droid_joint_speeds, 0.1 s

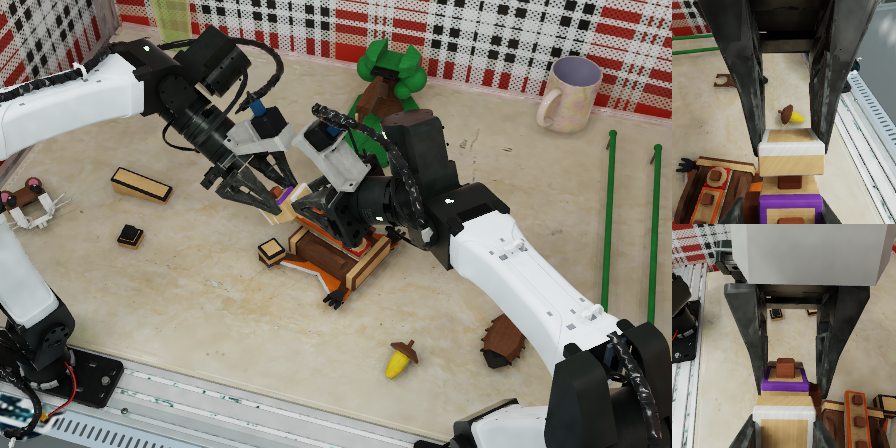R joints 41 63 53 -21 -32 -17, 196 -17 248, 20 87 -45, 97 -23 -1, 30. L joints -30 87 74 -54 55 60, 211 23 226, -21 -82 -53, -97 24 2, 42. Camera -397 -216 952, 62 17 -77, 27 -96 0

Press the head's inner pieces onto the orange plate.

[0.03, 0.03, -0.01, 0.05, 0.03, 0.02, 1.00, 0.00, 0.00, 0.00, -0.01, 0.00, 0.00, 1.00]
